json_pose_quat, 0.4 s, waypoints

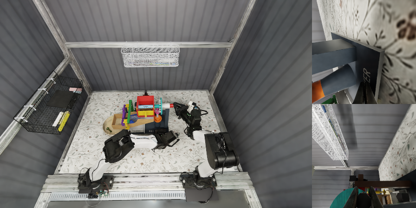R 424 -189 212, 85 52 -1, -1 0 -100, 17. L 323 -91 19, 79 0 -61, -61 -1 -79, 0. Camera -119 -55 894, 63 0 -78, -1 -100 -1
{"right": {"position": [0.424, -0.189, 0.212], "rotation": [0.614, -0.619, 0.349, -0.344], "gripper": 0.017}, "left": {"position": [0.323, -0.091, 0.019], "rotation": [0.310, -0.636, 0.633, -0.313], "gripper": 0.000}}

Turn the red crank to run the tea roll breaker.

{"right": {"position": [0.416, -0.189, 0.205], "rotation": [0.616, -0.617, 0.350, -0.344], "gripper": 0.001}, "left": {"position": [0.320, -0.088, 0.010], "rotation": [0.300, -0.638, 0.643, -0.300]}}
